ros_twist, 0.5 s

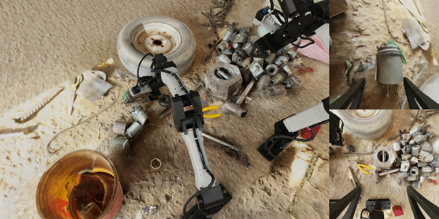R 271 -260 331, 47 -3 -88, -3 -100 2, 94. L 565 113 40, 41 53 -74, 90 -15 40, 78. Camera 5 407 895, 42 -33 -85, -62 -79 0

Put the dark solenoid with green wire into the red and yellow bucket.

right_twist: {linear: {x: 0.000, y: 0.000, z: 0.000}, angular: {x: 0.00, y: 0.00, z: 0.00}}
right_gripper: {position: 0.094}
left_twist: {linear: {x: 0.008, y: 0.010, z: -0.015}, angular: {x: 0.00, y: -0.01, z: 0.00}}
left_gripper: {position: 0.079}
